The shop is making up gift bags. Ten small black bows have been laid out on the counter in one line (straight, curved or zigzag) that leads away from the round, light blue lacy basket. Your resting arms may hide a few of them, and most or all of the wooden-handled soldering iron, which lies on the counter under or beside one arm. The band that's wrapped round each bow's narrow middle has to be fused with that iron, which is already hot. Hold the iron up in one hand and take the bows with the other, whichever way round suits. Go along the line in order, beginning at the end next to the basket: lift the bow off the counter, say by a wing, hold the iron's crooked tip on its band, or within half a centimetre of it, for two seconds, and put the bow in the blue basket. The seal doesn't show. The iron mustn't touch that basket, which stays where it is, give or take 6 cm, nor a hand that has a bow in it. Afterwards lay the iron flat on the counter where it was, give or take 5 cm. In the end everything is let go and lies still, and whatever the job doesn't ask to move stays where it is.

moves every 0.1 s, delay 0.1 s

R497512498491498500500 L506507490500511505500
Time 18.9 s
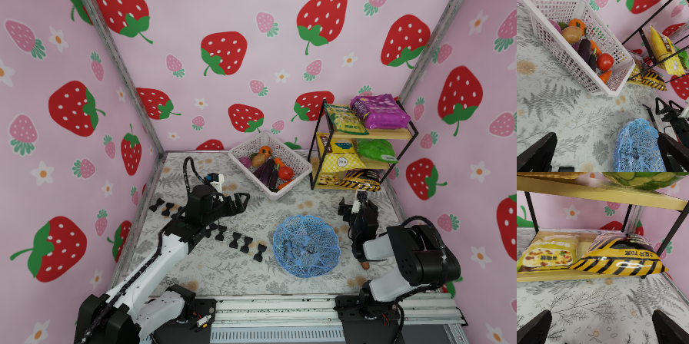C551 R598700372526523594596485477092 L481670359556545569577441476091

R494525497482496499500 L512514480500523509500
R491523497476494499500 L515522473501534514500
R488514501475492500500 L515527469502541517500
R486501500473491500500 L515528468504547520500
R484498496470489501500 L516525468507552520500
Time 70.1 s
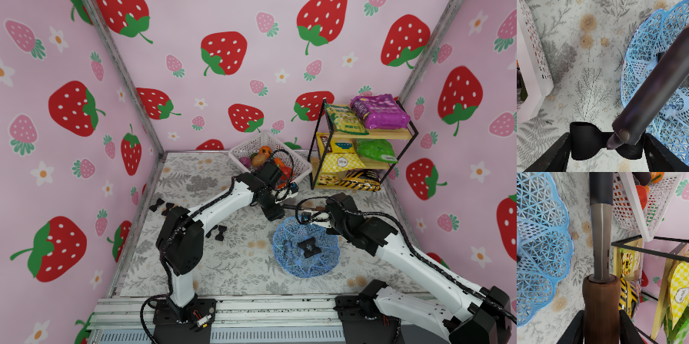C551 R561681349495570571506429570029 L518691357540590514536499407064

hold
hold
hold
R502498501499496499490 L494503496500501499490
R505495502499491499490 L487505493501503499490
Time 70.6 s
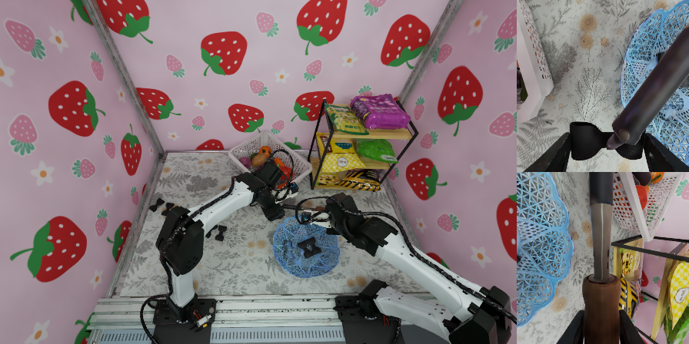C551 R561681349495570571506429570029 L518691357540590514536498407064

R527502495494500500490 L469504486500501500490
R547509488490509502490 L456500485501499500490
R549509477482518506490 L458499482500495502490
R541509470476523509490 L469500479499493503490
R536507465473527515490 L498504473496494507490
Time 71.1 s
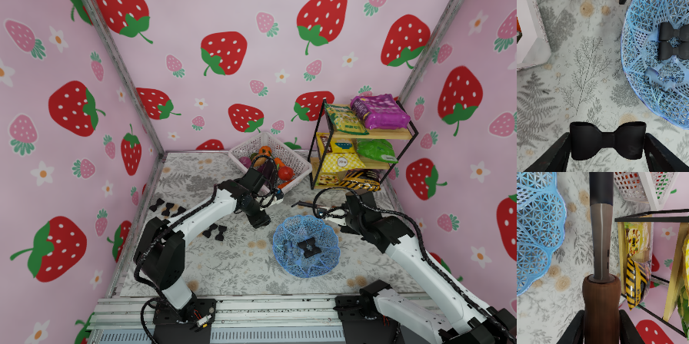C551 R576681347502576565518436574029 L504692350539591514539498408064

R538507462473531520490 L518510465493495512490
R548509459474536523490 L548511460494498513490
R550510458476537524490 L565509462495499512490
R544510462480534524490 L574518470498499508490
R538510467485531523490 L575527476500499505490
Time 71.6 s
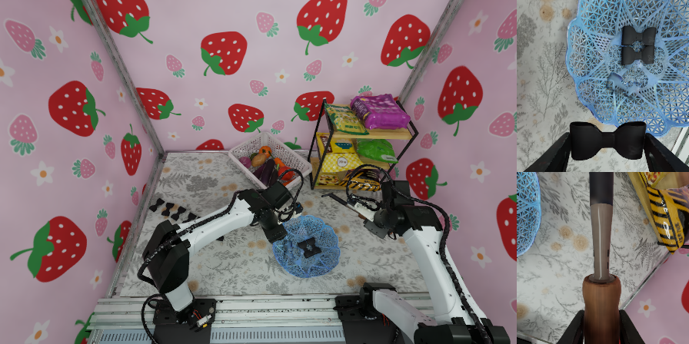C551 R597679337510590542566462565029 L521691335532594509536497407064

R524509474489522519490 L548546484500498506490
R513508480492515516490 L527559492500497506490
R499507487495506512490 L508558498500496505490
R491506492496501510490 L501554501500496505490
R489506494497498508490 L500543502500497504490
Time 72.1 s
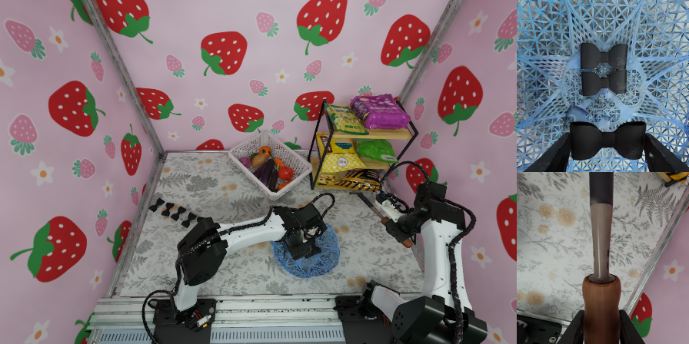C551 R610680330508594533587478544029 L536707326526596506534496406064

R489505494497498507490 L500535502501498504490
R490505494497498507490 L499527502501499503519
R490505494497498506490 L498522501501499503519
R492505495497498505490 L498519501500499504514
R494504496497498504490 L498517501500499504500
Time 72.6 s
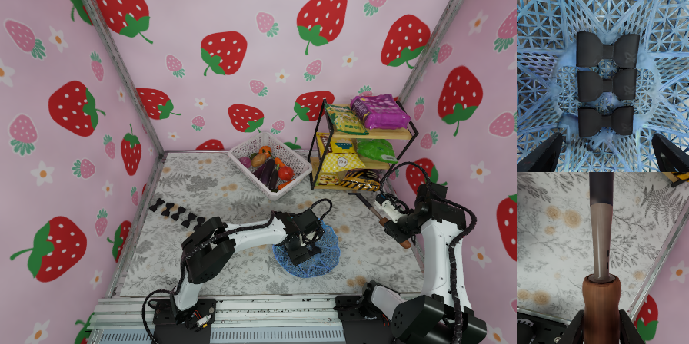C551 R609680329504595532588482544029 L536714326526596506535496407082

R496503497498499502490 L498516501500499504500
R498502498 L498515501500499504500
L498515501500499504500
L498513500500499503500
L499507500
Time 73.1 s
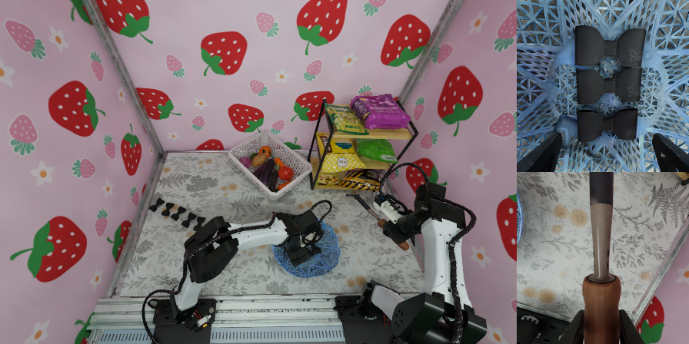C551 R608681328501595530588485545029 L535717327523597506536497407082

hold
hold
L499501498
L499501498
hold
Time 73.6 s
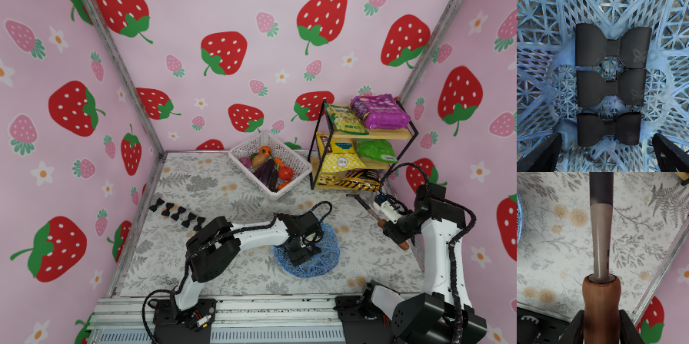C551 R608681328501595530588485545029 L535718327523597506537498407082

hold
hold
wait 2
L490493496498501504500
L481487492496502508500
L479466494497505506500
